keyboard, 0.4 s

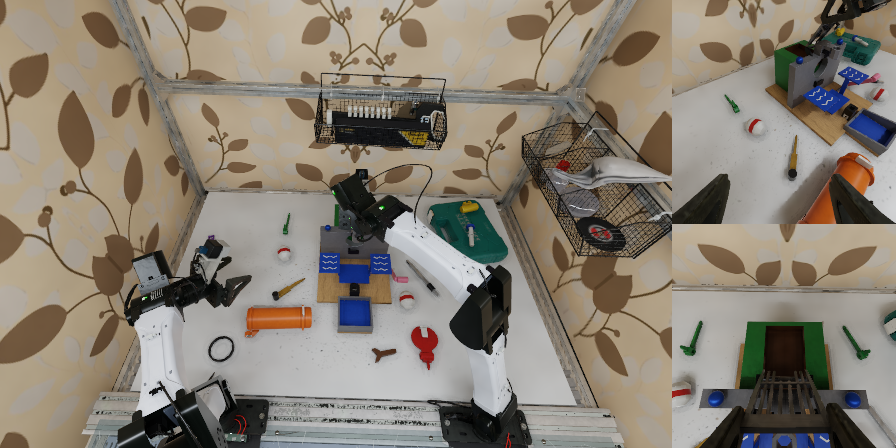R 68 643 573, 1 68 74, 100 0 -1, 59. L -231 664 407, 61 40 68, 74 0 -67, 75. Camera 879, 1 77 64, 100 -1 0

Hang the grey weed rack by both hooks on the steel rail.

R> a2 f12 w8 x41
